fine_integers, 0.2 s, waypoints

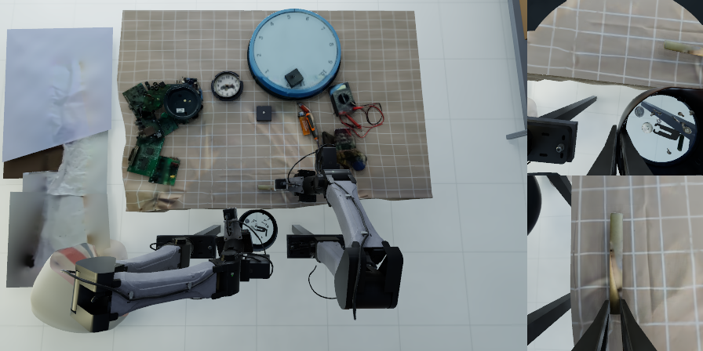R 205 -144 25, -3 47 -88, 100 -1 -3, 16. L 67 42 67, 41 2 -91, 12 -99 4, 6. Camera 161 -44 823, 11 0 -99, 0 -100 0
20519,-14444,2541,-19492,-19178,-4551,1555,6697,4249,6719,30567,2036,6514,558

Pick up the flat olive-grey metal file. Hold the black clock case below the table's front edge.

21439,-14829,2541,-19685,-19645,-4426,0,10121,8780,6807,31130,1034,6831,0
